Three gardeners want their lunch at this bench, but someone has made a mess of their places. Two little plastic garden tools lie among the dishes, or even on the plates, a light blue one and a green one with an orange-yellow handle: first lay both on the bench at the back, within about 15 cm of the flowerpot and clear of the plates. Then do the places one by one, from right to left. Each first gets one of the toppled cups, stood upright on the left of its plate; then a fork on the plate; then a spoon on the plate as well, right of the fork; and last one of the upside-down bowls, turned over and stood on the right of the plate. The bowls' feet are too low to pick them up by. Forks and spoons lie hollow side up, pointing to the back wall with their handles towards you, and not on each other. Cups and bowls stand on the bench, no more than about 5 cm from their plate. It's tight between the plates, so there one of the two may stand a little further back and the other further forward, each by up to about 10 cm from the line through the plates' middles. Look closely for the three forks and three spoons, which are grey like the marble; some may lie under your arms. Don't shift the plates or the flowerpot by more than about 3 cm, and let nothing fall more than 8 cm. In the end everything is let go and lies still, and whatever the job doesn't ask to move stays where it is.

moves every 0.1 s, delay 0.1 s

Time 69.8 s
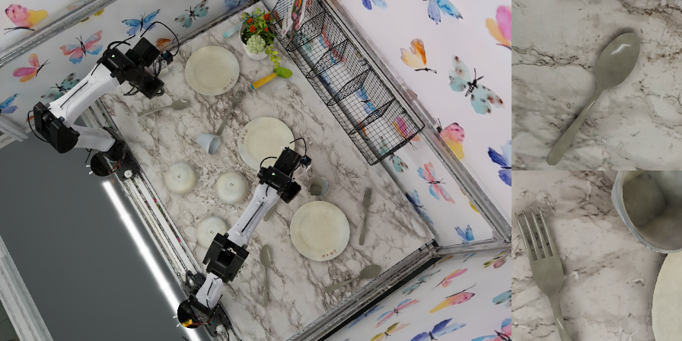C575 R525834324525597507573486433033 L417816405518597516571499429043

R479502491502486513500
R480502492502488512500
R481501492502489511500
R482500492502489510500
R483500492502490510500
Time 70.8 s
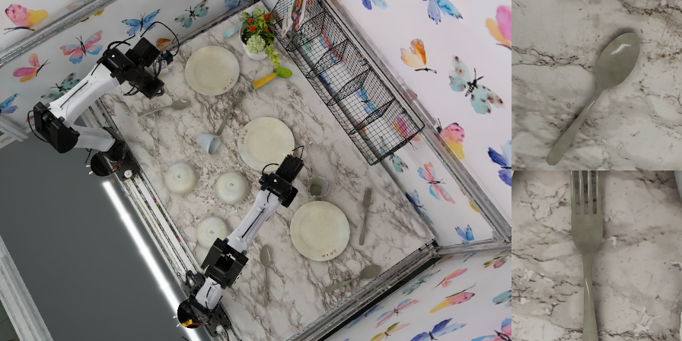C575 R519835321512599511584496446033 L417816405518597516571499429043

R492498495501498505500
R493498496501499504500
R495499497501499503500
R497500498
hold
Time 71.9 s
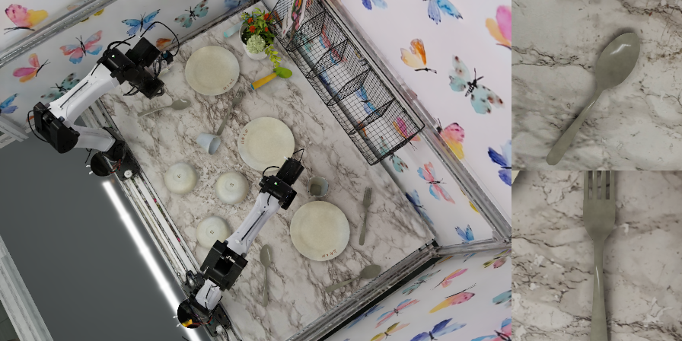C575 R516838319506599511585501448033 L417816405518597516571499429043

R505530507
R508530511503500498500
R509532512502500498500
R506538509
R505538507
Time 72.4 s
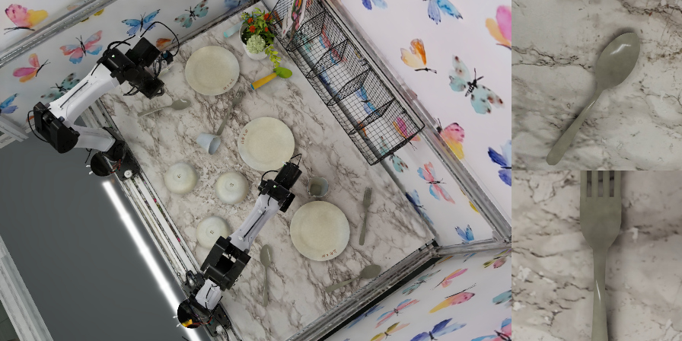C575 R517849320507599513585501448033 L417816405518597516571499429043

R504534506
R505528506
R504525506
R504524505
R503523504
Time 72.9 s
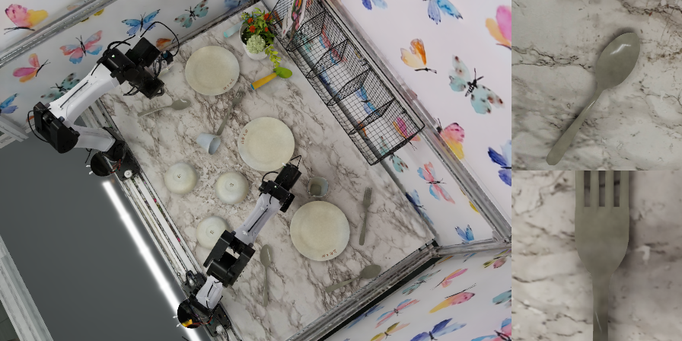C575 R518854321507599514585501448033 L417816405518597516571499429043

R502523502
R502523502
R502523502
R502521501
R501519501
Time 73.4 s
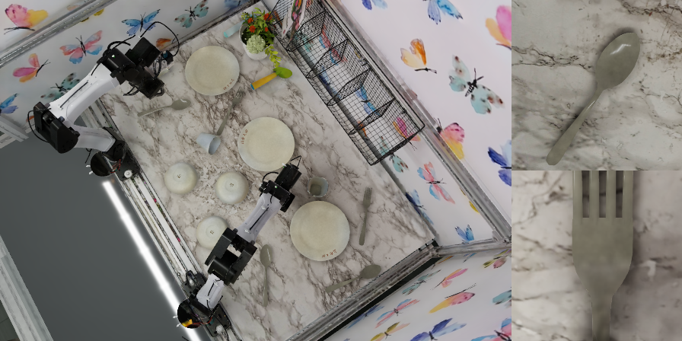C575 R518857321508599514585501448033 L417816405518597516571499429043

R501516500
R501515500
R501515500
R501515500
R500513500
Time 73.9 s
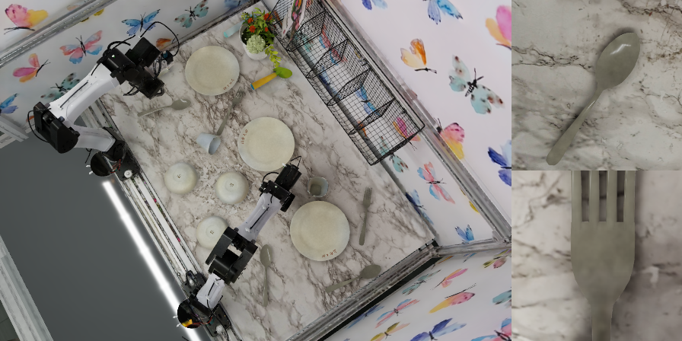C575 R518859321507599514585501448033 L417816405518597516571499429043

R501508500
R501504500
R501504500
R501501500
R501498500
R501498500500500500492
R501498500500500500492
R501498500500500500484
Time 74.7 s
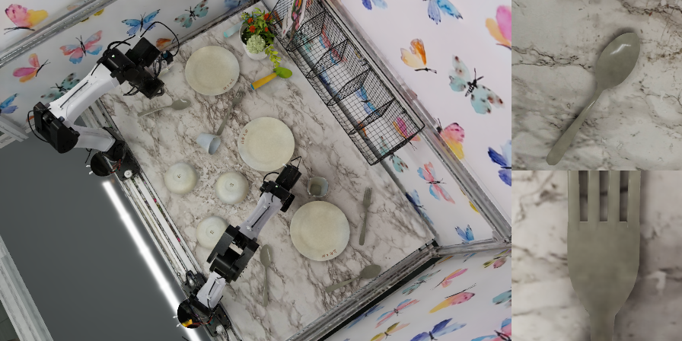C575 R518860321507599513585501448023 L417816405518597516571499429043

R500498501500500500484
R500498501500500500487
R500498501500500500491
R500498501500500500492
R500498501500500500493
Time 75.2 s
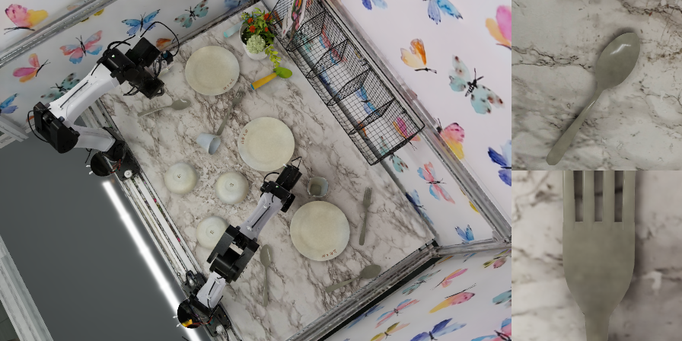C575 R518860321507599513585501448009 L417816405518597516571499429043

R500498501500500500495
R500498502
R501490502
R501482502
R501468501
R500456500
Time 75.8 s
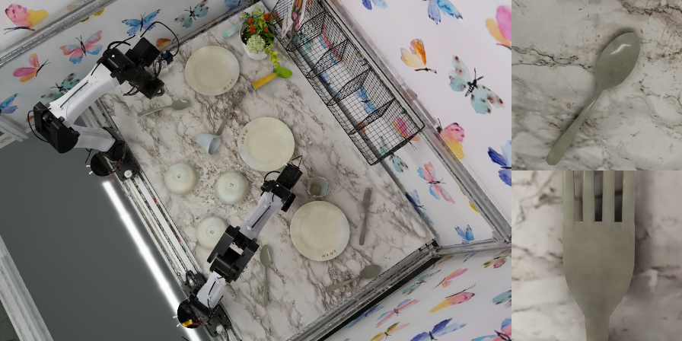C575 R519857322506599512585501448009 L417816405518597516571499429043

R499462499
R499470497
R498480496
R498484497
R500484500503501498492
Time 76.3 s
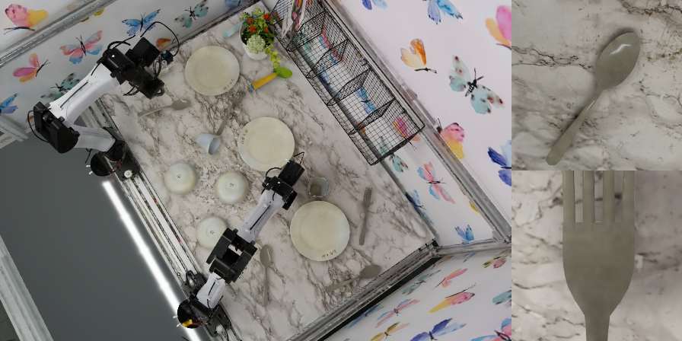C575 R519852321505599511585501448009 L417816405518597516571499429043

R501484501503501497492
R501485501503501498492
R501490500
R500497500
hold
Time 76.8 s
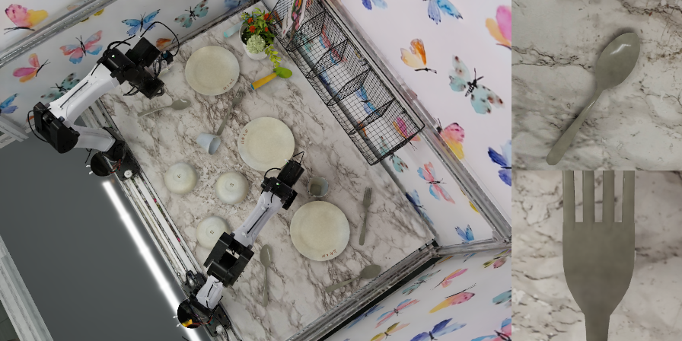C575 R519847322507599514585501447009 L417816405518597516571499429043

R500503500
R500502500
R500502500
R500502500
R500502500
R500502500
R500502500
R500502500
R500502500
R500502500
R500502500
R500502500
R500502500
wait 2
R497490487499501500492
R494478475499503500492
R494468457499507501492
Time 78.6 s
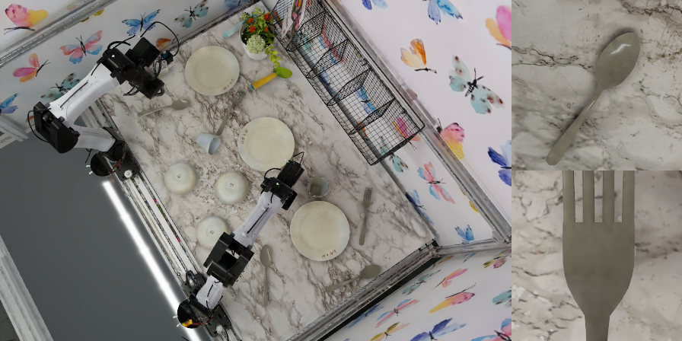C575 R518847320507599512585501447009 L417816405518597516571499429043

R497458445499511500492
R511463447499514500492
R519475454498515501492
R523489461497514503492
R528497469497513503492
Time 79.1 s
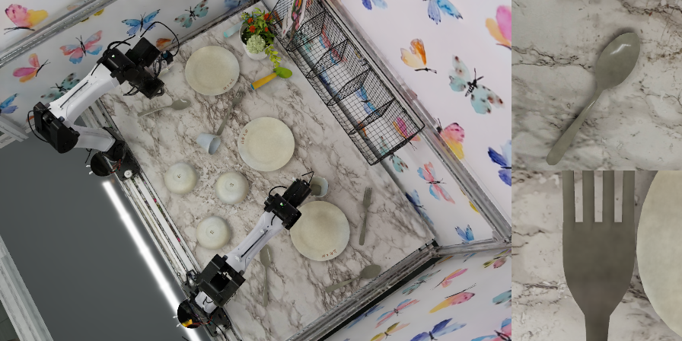C575 R524835301507599510573502431009 L417816405518597516571499429043

R534499476497513502492
R535504481497512502492
R532518487497510502492
R528527491497508502492
R527530496498506502492
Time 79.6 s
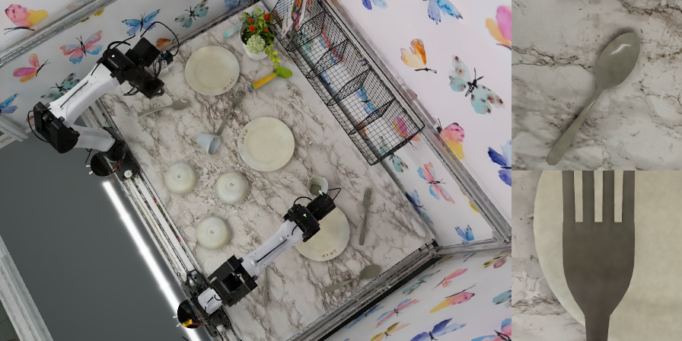C575 R536839294505600507562502422009 L417816405518597516571499429043

R521521500499504500492
R518518502500503498492
R514516502501502498492
R513518502
R511520501500502499492
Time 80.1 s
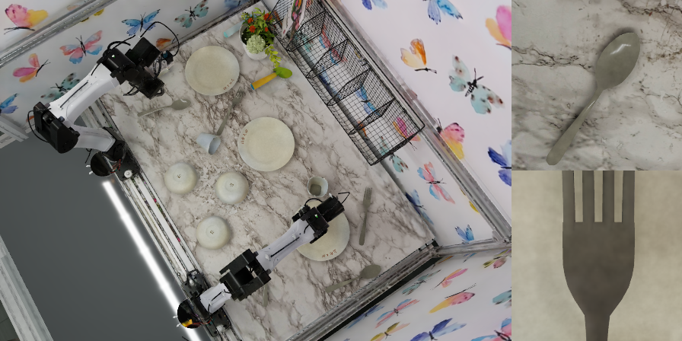C575 R542848295504600506559502420009 L417816405518597516571499429043

R508516500
R505514499
R503513498
R500515497
R499517496
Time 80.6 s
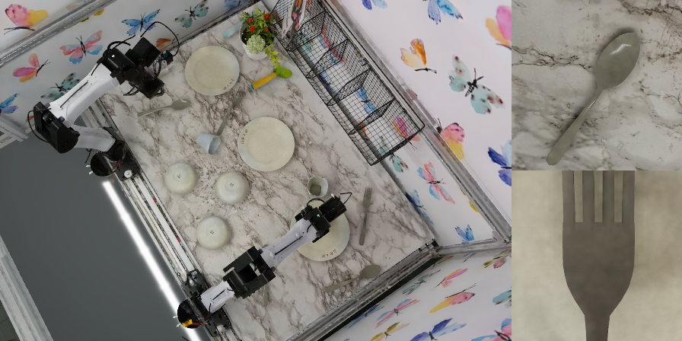C575 R544851296506600507559502419009 L417816405518597516571499429043

R499518496
R499515496
R499513496
R499512496
R499511496498501501516
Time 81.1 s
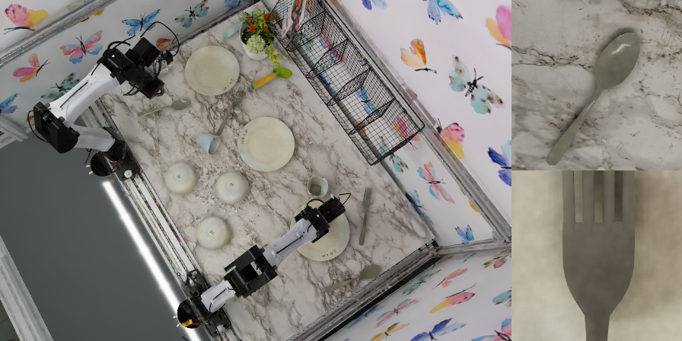C575 R544853296506600507559502419009 L417816405518597516571499429043

R498510495498501501516
R498509495498501501513
R498509495
R497509495
R497507495
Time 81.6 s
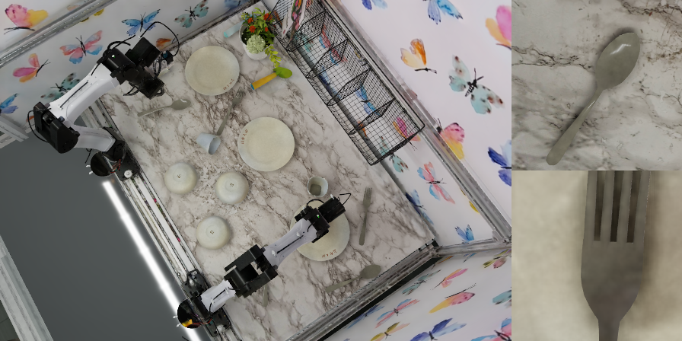C575 R544855296506600506558502419023 L417816405518597516571499429043

R499505496
R500503498
hold
hold
hold
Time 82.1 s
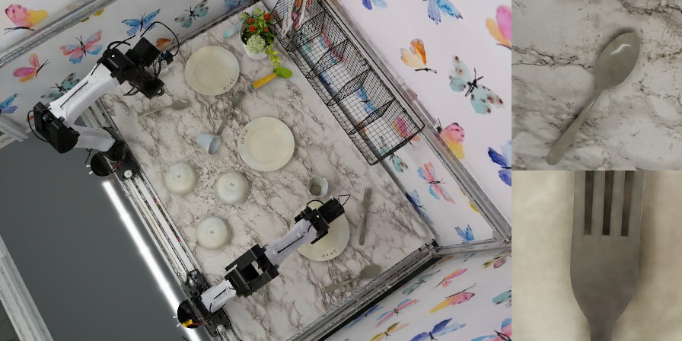C575 R544855295505600505558501419023 L417816405518597516571499429043

hold
R500482499
R502463497
R515448487501503499509
R527438477502505498509
R530450467502506498505
R527465463501504499500
R521479465501502500500
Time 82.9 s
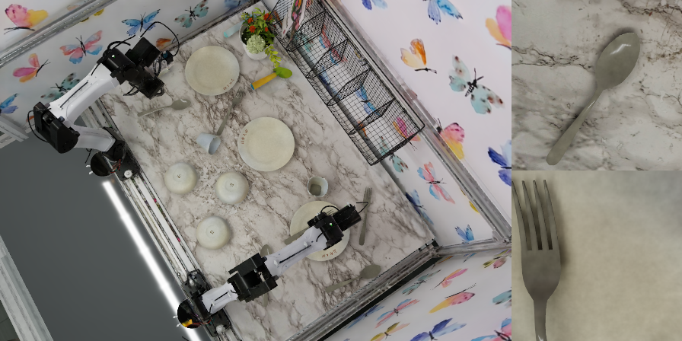C575 R557840284509599506549501413031 L417816405518597516571499429043

R512485479
R515488481501499500500
R518491478501499500500
R524491472501501499500
R518492477
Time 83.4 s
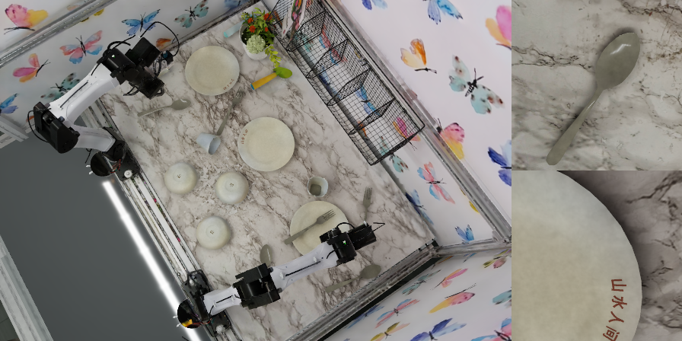C575 R564838274510599505546500411031 L417816405518597516571499429043

R517491476502500499500
R517490476502500499500
R520490475502500499500
R516491479
R512493481502499499500
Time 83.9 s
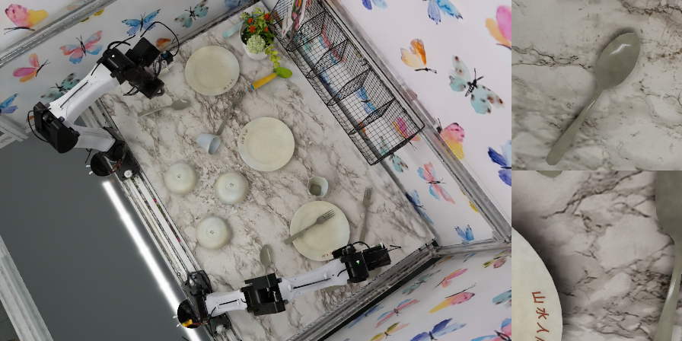C575 R572837261513599505540499408031 L417816405518597516571499429043

R508494485502498500500
R508493489502498499500
R508494491503498499500
R506494492503498499500
R506494494503498499500
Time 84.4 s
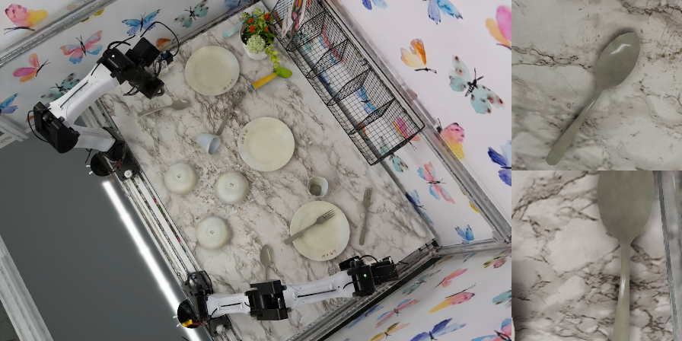C575 R575837254513599504538499408031 L417816405518597516571499429043

R506493496503498499500
R505493498503498499500
R505493498503498499500
R505494497502498499500
R504494499502497499500
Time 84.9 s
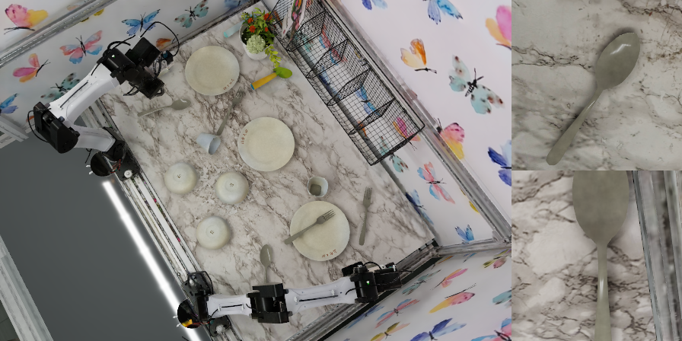C575 R577837251513599504538499407031 L417816405518597516571499429043

R502494501502497499500
R501494503502497499500
R501494504503498499500
R501494504503498499500
R501494504503498499500
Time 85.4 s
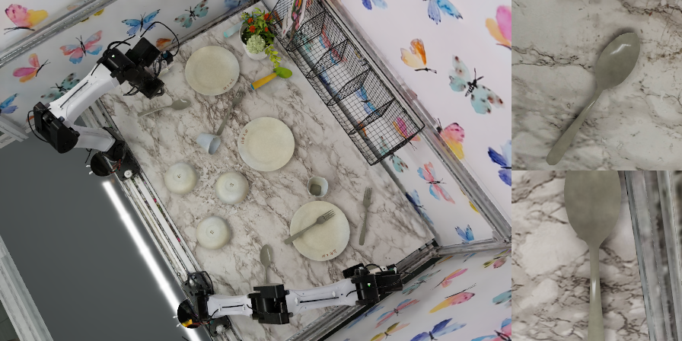C575 R577837251513599505538499408031 L417816405518597516571499429043

R501494503
R501494502
R501495502
R500496501
R500497501
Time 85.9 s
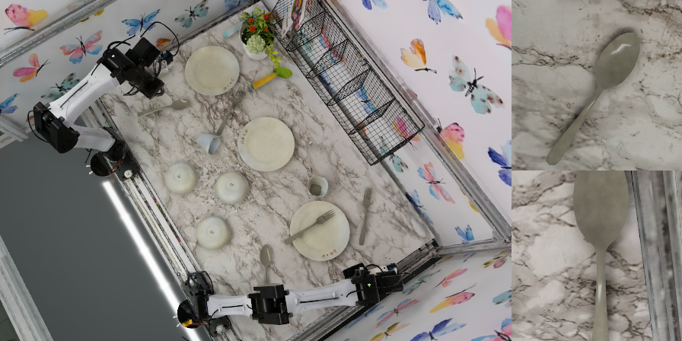C575 R577836251514599507540501408031 L417816405518597516571499429043

R500497500
R500497500
R500497500
R500498500
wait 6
R501514500
R503528499
R503536500
R508540500
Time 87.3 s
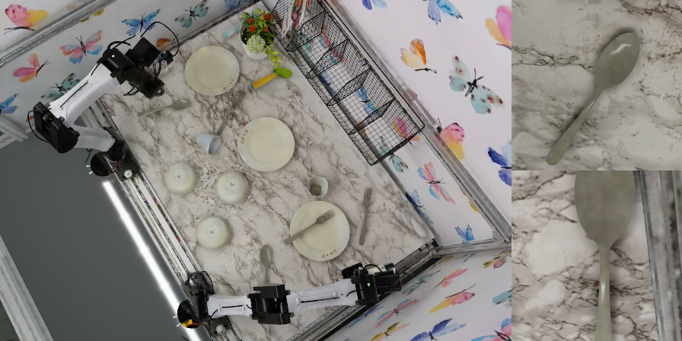C575 R576842251511599507540502408031 L417816405518597516571499429043

R511543500
R511537500
R509536500
R509537501
R506539501
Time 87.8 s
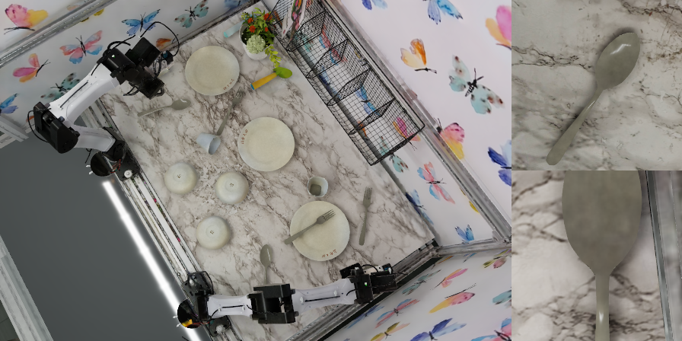C575 R579850252516598507539501408031 L417816405518597516571499429043

R503540501499499503500
R501534500499499503500
R499527500499500503500
R498522500499500503492
R497521499499500503492
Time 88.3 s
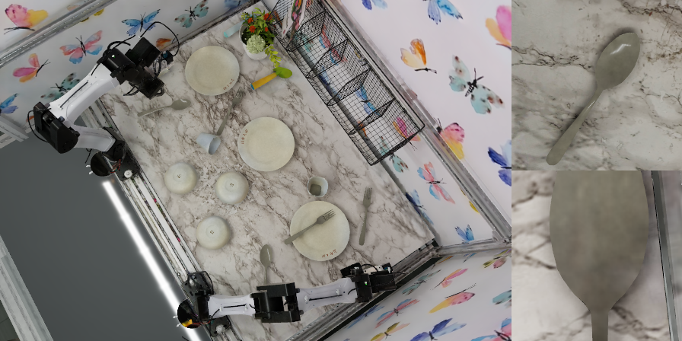C575 R580855252516598508539501408027 L417816405518597516571499429043

R497521499499500503484
R496521499499500504485
R496520499499500504488
R496518499499500504491
R497513499499500503493
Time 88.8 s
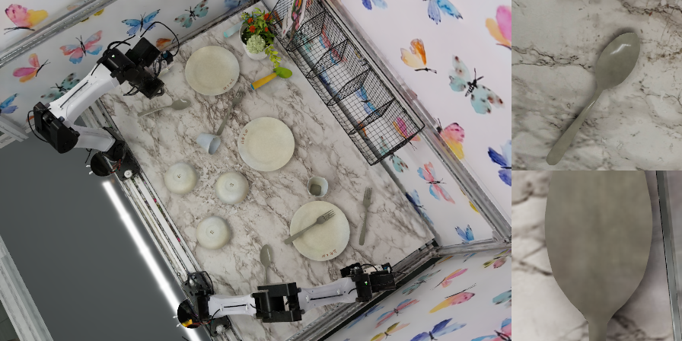C575 R580857252515599507540501408008 L417816405518597516571499429043

R497513499499500503494
R497513499499500503495
R497513499499500503495
R497505499
R497497499
R497481499
R498465499
R498467499
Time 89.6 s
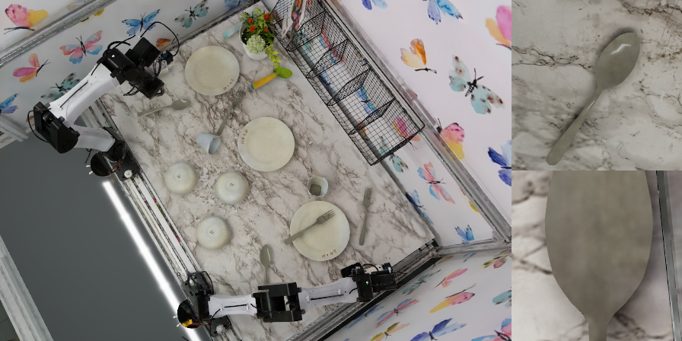C575 R580855252513599507540501408007 L417816405518597516571499429043

R499476498
R496488498
R497489498
R500489499
R502488498
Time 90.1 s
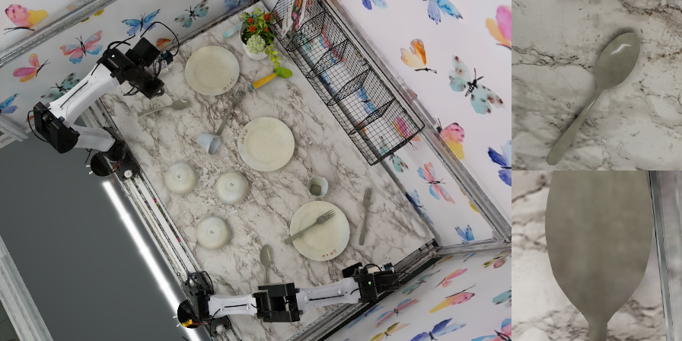C575 R579851252511599507540502408007 L417816405518597516571499429043

R503489499
R503490499
R502492500
R501494500
R501494500
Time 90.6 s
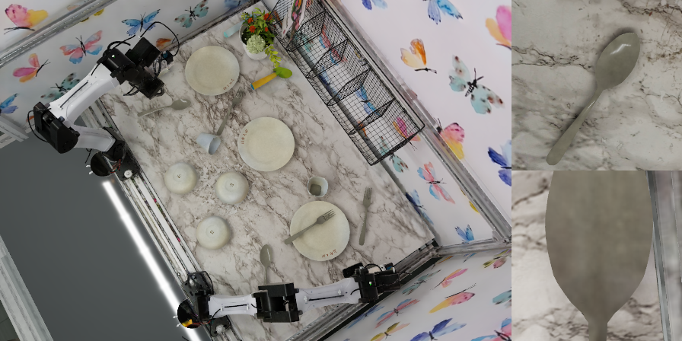C575 R579850252512599507540502408007 L417816405518597516571499429043

R501494500
R501494500
R501494500
R501495500
R501497500
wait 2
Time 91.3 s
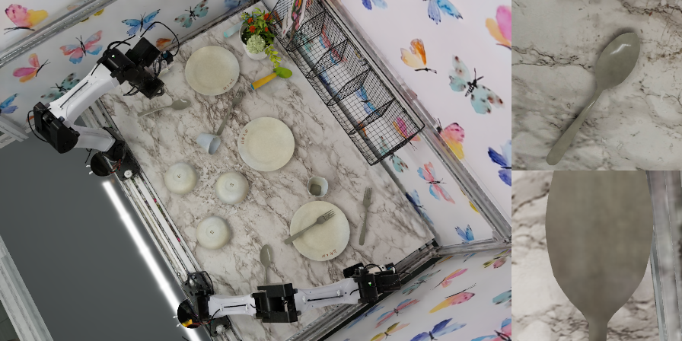C575 R580848252513599507540501408007 L417816405518597516571499429043

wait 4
R490497510500499500494
R481493521500498501494
R478492523
R476489530500496501494
R473491531500496502494
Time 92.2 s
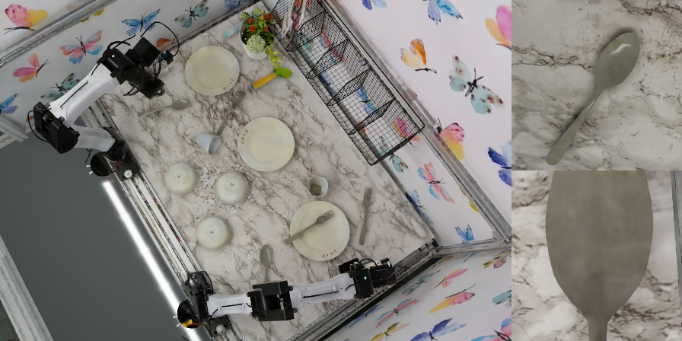C575 R574844258513599507542501409007 L417816405518597516571499429043

R470493530499497503494
R467496532499497504494
R466498533499497504494
R465500531499497504494
R465507530498497504494
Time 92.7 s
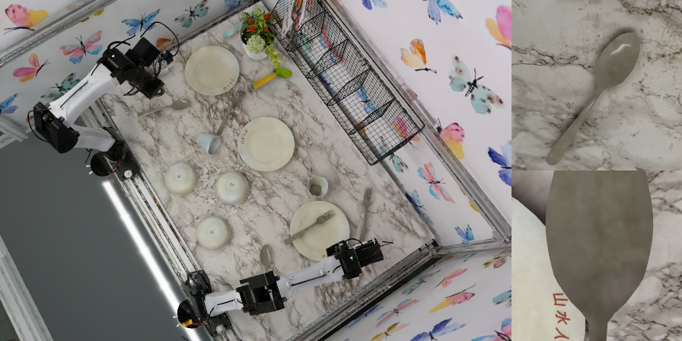C575 R564841271511599508547502412007 L417816405518597516571499429043

R466512529498497504494
R469516527498497504494
R479513518498498502494
R488517511
R494519506499500500494
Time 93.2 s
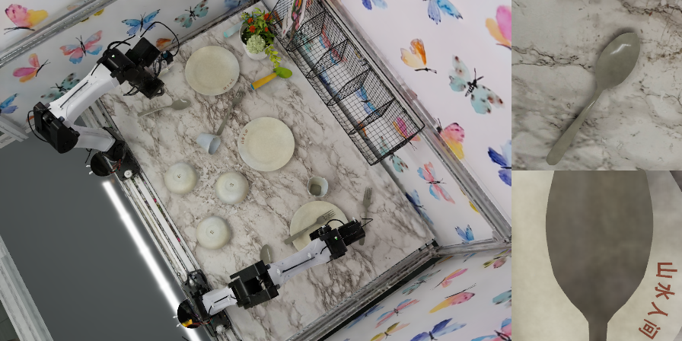C575 R553845281505600506551502414007 L417816405518597516571499429043

R496522505
R496522507
R495520507
R495520504
R496520503
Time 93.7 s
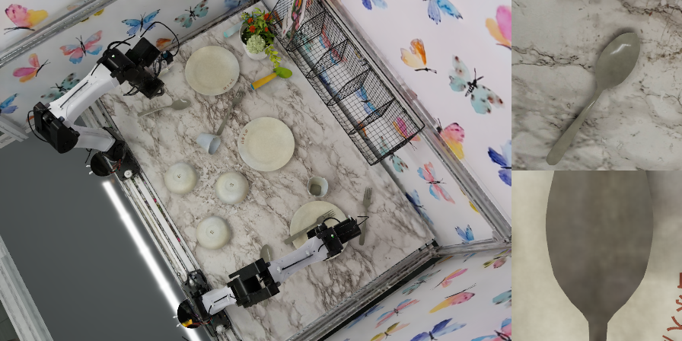C575 R553849282507600506551502414007 L417816405518597516571499429043

R496522501
R496523501498498502494
R495524501498498502494
R495523500498498503494
R494524500498499503494
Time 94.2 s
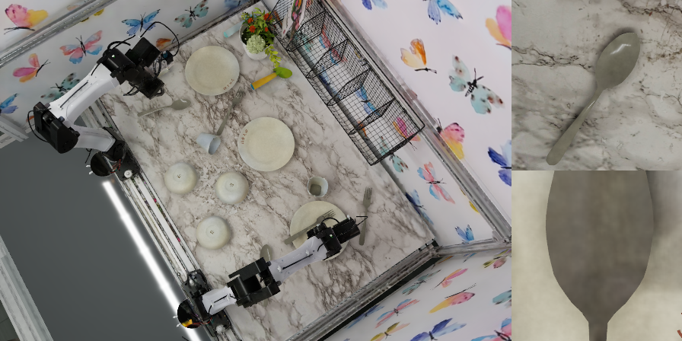C575 R553851282508599507551502414007 L417816405518597516571499429043

R494522500498499503518
R494522500498499504518
R494520500497498504514
R493520500497498504500
R493520500497498504500
